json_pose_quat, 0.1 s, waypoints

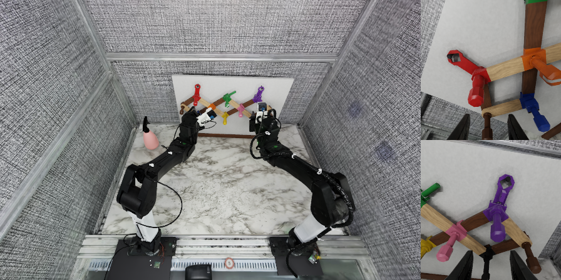R 504 -172 325, 100 -4 -2, -4 -99 15, 42. L 526 129 317, 100 -7 -3, -6 -51 -86, 42. Camera -124 59 886, 64 0 -77, 0 -100 0
{"right": {"position": [0.504, -0.172, 0.325], "rotation": [0.065, 0.713, 0.039, 0.697], "gripper": 0.042}, "left": {"position": [0.526, 0.129, 0.317], "rotation": [0.322, -0.611, 0.374, -0.619], "gripper": 0.042}}

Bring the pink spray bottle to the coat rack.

{"right": {"position": [0.485, -0.176, 0.332], "rotation": [0.071, 0.711, 0.029, 0.699]}, "left": {"position": [0.506, 0.133, 0.328], "rotation": [0.329, -0.607, 0.363, -0.625]}}
